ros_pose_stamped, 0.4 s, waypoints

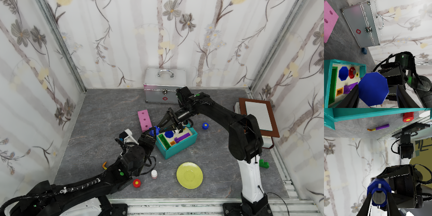R 304 60 202, -42 86 -30, -91 -42 7, 24. L 274 98 210, 93 -34 -14, 6 -23 97, 55. Camera -127 59 881, 63 -1 -78, -1 -100 0
right_pose: {position: {x: 0.3042, y: 0.0602, z: 0.2020}, orientation: {x: -0.669, y: 0.451, z: 0.511, w: 0.295}}
right_gripper: {position: 0.0238}
left_pose: {position: {x: 0.2743, y: 0.0976, z: 0.2103}, orientation: {x: 0.657, y: 0.372, z: 0.428, w: 0.497}}
left_gripper: {position: 0.0547}

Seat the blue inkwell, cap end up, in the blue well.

right_pose: {position: {x: 0.3034, y: 0.0595, z: 0.2141}, orientation: {x: -0.694, y: 0.437, z: 0.483, w: 0.309}}
right_gripper: {position: 0.0000}
left_pose: {position: {x: 0.2371, y: 0.1107, z: 0.2151}, orientation: {x: 0.657, y: 0.370, z: 0.424, w: 0.501}}
left_gripper: {position: 0.0550}
